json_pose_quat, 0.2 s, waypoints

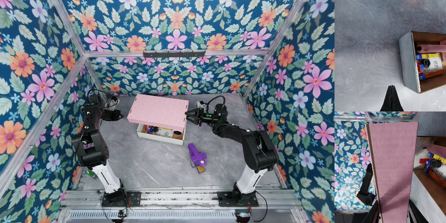R 397 -56 216, 21 98 -5, 3 -6 -100, 40. L 440 356 150, 44 -47 -77, -30 -88 36, 0. Camera -107 50 910, 61 1 -79, 0 -100 -2
{"right": {"position": [0.397, -0.056, 0.216], "rotation": [0.684, -0.722, 0.064, -0.087], "gripper": 0.040}, "left": {"position": [0.440, 0.356, 0.150], "rotation": [0.222, 0.935, -0.099, 0.259], "gripper": 0.000}}

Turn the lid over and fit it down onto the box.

{"right": {"position": [0.391, -0.051, 0.192], "rotation": [0.662, -0.741, 0.041, -0.102], "gripper": 0.034}}
